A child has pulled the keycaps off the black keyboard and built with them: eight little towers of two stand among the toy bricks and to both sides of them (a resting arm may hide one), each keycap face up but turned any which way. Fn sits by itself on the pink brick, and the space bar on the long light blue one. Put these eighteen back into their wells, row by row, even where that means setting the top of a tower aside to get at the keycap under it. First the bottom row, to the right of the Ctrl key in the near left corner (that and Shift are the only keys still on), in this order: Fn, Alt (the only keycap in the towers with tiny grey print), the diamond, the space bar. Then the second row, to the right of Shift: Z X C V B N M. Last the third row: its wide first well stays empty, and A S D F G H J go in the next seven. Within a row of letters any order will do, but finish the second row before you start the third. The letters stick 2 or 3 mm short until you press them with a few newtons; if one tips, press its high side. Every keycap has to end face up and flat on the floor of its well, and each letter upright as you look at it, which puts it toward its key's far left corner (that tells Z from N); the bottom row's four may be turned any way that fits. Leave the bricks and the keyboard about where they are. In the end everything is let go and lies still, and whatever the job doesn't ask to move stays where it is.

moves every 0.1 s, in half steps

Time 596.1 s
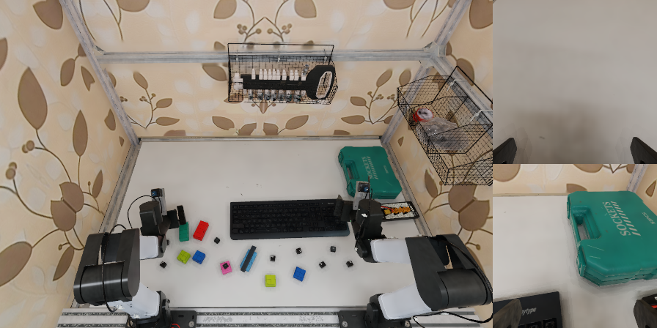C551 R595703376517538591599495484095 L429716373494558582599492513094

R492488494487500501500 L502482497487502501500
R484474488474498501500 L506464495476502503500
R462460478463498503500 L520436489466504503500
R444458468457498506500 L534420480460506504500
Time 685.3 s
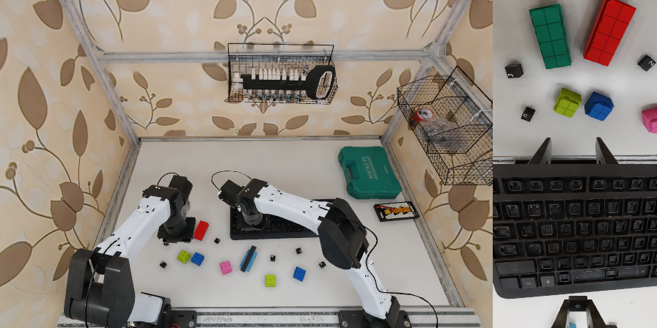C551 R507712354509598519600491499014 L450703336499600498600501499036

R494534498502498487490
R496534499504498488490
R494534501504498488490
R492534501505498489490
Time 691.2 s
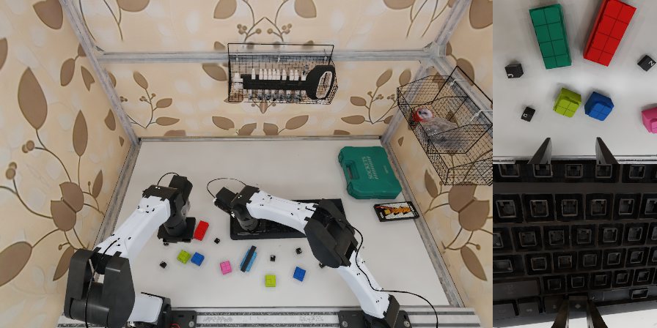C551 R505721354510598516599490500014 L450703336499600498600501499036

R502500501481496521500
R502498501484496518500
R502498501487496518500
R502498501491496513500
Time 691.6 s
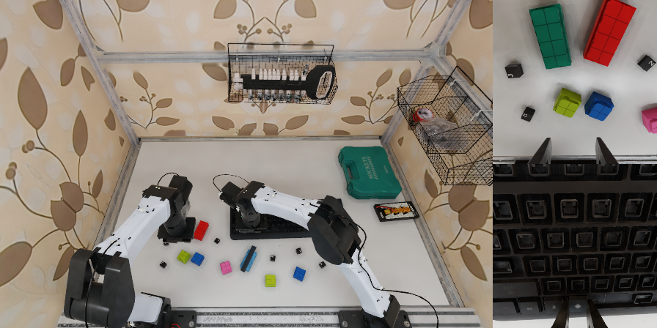C551 R505722355503600509600497501014 L450703336499600498600501499036

R502498501495498511500
R502496501497498508500
R502496501498498506500
hold
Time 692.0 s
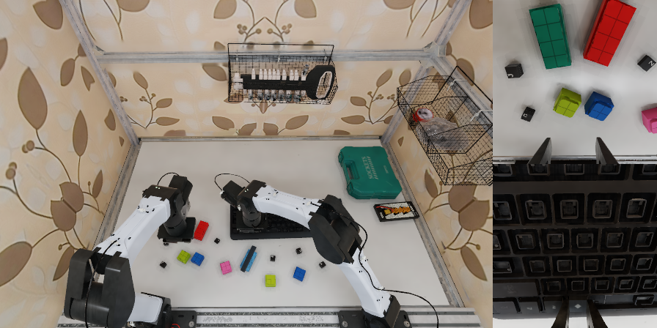C551 R505722355502600508600498501014 L450703336499600498600501499036

hold
hold
R502496501
R502496501
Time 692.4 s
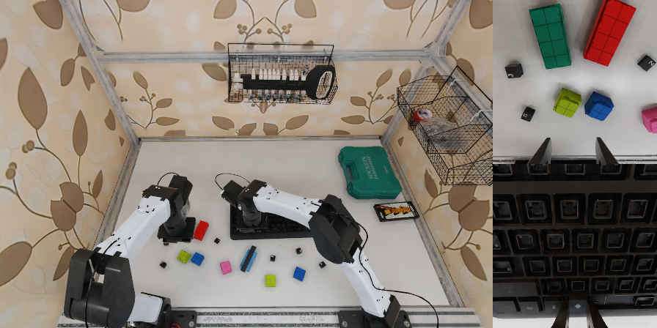C551 R505722355501600507600499501014 L450703336499600498600501499036

R500496500499500502514
R500496500500500500500
R502496501
R493496503500500503491
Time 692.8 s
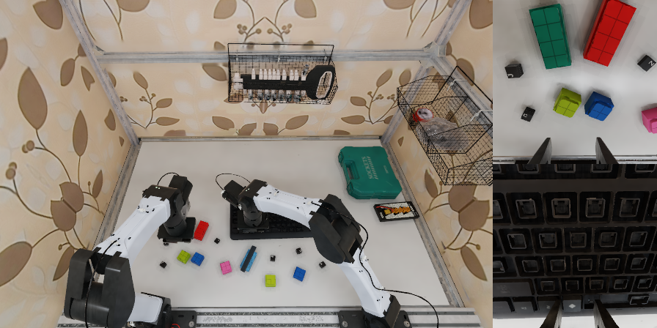C551 R505722354502600506600498501025 L450703336499600498600501499036

R494482501500500503491
R497468500502500501494
R499468504
R499470504
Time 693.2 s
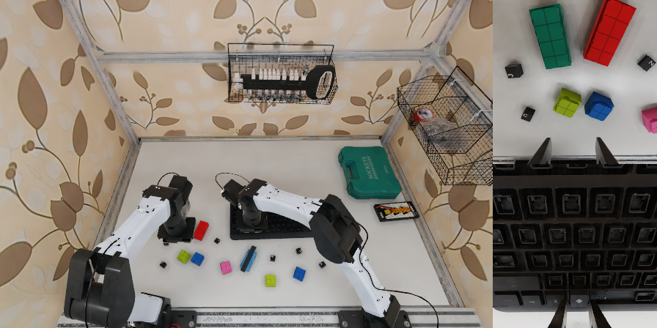C551 R504721354500600505600500501018 L450703336499600498600501499036

R501476506
R505480503
R507480505
R507480505
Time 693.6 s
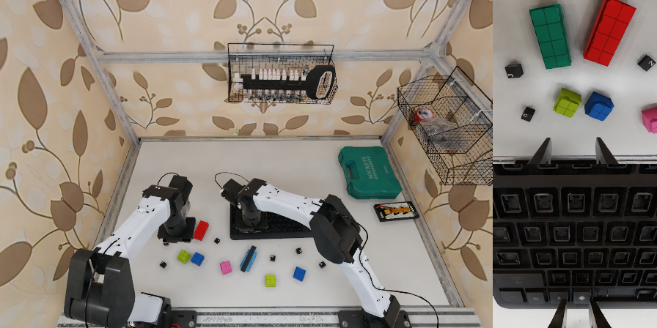C551 R504720354499600505600501501018 L450703336499600498600501499036

R505482506
R505484506
R503486507
R504488505
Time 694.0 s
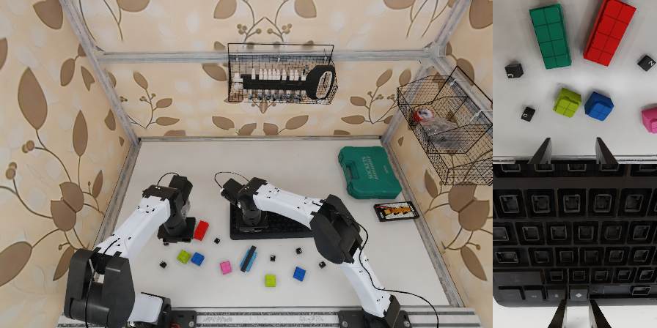C551 R504719354501600505600499501018 L450703336499600498600501499036

R499490504
R500490503
R499492502
R499494502
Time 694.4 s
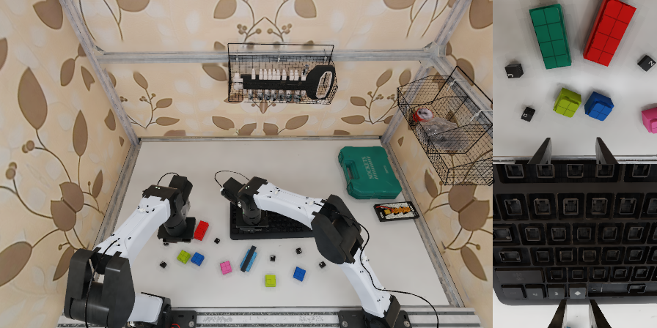C551 R504718354501600507600499501018 L450703336499600498600501499036

hold
hold
hold
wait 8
R499484484497512500518
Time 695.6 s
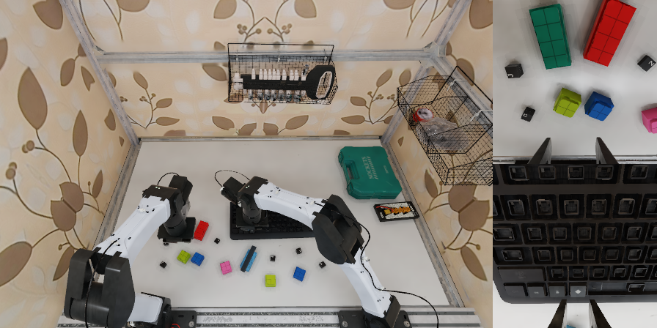C551 R504718355500600507600500501018 L450703336499600498600501499036

R498464472494526501518
R495458445493536503510
R490452424495542504500
R489458419494540505500
